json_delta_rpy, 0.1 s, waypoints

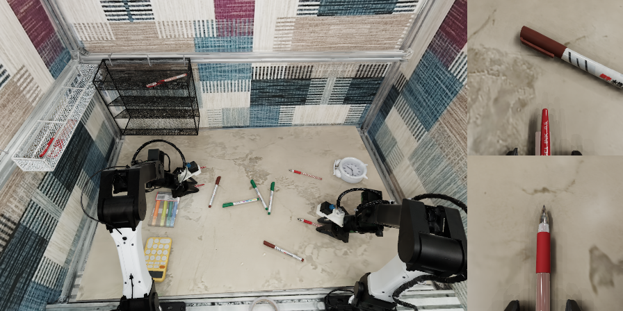R 257 -253 13, 28 69 -67, 93 -38 0, 32. L 437 206 14, 18 -72 -67, -97 -25 1, 35. Camera -113 56 880, 63 -1 -78, -3 -100 -1

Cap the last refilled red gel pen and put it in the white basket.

{"right": {"position": {"x": -0.4, "y": -0.3, "z": 2.0}, "grip": 0.00}, "left": {"position": {"x": -0.9, "y": 0.1, "z": 3.7}, "rotation": {"roll": 0.1, "pitch": 0.2, "yaw": -0.1}, "grip": 0.00}}
